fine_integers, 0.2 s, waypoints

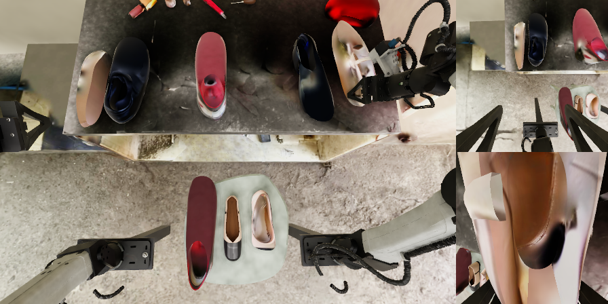R 435 -396 91, 30 27 -92, 21 -95 -21, 69. L 268 350 314, 46 0 -89, -1 -100 0, 93. Camera 135 2 638, 23 -1 -97, -2 -100 1
43469,-39573,9065,-28432,-2516,-4784,6858,26776,34974,31375,30532,-236,7395,9345

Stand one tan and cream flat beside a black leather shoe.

41032,-42294,7617,-30587,867,-2687,3994,26776,34974,31375,30533,-242,7395,9376
